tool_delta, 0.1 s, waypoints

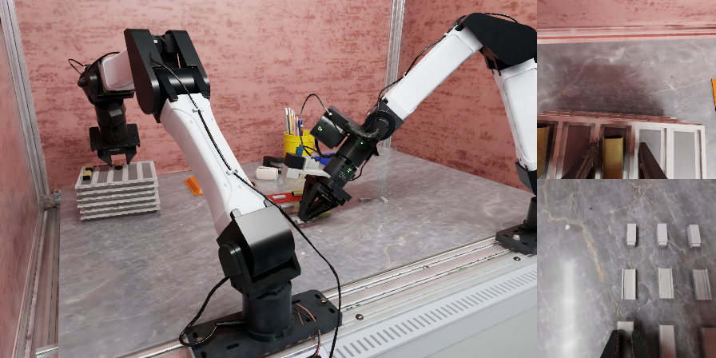R 76 331 737, -61 77 -21, -32 1 95, 13. L -361 257 891, -19 82 54, 93 -2 37, 37. Camera 360, 0 32 95, 100 0 0

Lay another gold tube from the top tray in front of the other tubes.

R488501508498499502494 L500494494505500499501
